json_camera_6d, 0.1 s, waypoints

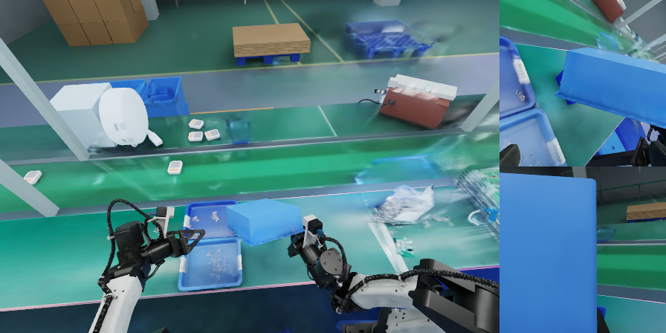R 134 177 720, -38 -69 62, 92 -20 35, 6. L -168 206 703, 77 -24 59, 54 -25 -81, 93. Camera 850, -3 -68 -74
{"right": {"position": [0.134, 0.177, 0.720], "rotation": [0.119, -0.699, -0.705, 0.916, -0.196, 0.349], "gripper": 0.006}, "left": {"position": [-0.168, 0.206, 0.703], "rotation": [-0.346, -0.936, 0.066, 0.536, -0.255, -0.805], "gripper": 0.093}}

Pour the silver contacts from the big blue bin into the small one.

{"right": {"position": [0.154, 0.173, 0.695], "rotation": [0.250, -0.602, -0.758, 0.916, -0.105, 0.386], "gripper": 0.000}, "left": {"position": [-0.168, 0.207, 0.703], "rotation": [-0.345, -0.936, 0.062, 0.535, -0.251, -0.806], "gripper": 0.094}}
